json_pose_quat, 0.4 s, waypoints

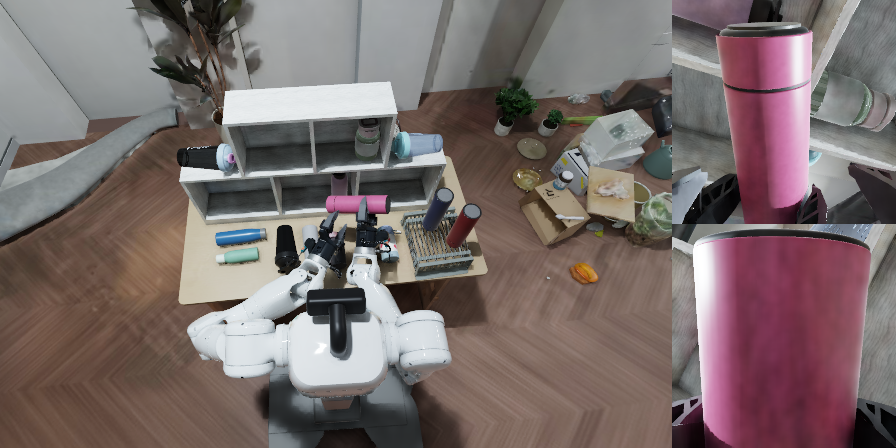R 512 -121 283, 91 -10 41, 34 -40 -85, 63. L 455 -32 261, 88 -48 6, 9 29 95, 78. Camera -185 7 1361, 50 -2 -87, -3 -100 0
{"right": {"position": [0.512, -0.121, 0.283], "rotation": [0.436, -0.433, 0.331, -0.716], "gripper": 0.063}, "left": {"position": [0.455, -0.032, 0.261], "rotation": [0.676, 0.529, 0.436, 0.271], "gripper": 0.078}}

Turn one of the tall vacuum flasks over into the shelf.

{"right": {"position": [0.514, -0.118, 0.288], "rotation": [0.443, -0.426, 0.335, -0.714], "gripper": 0.022}, "left": {"gripper": 0.079}}
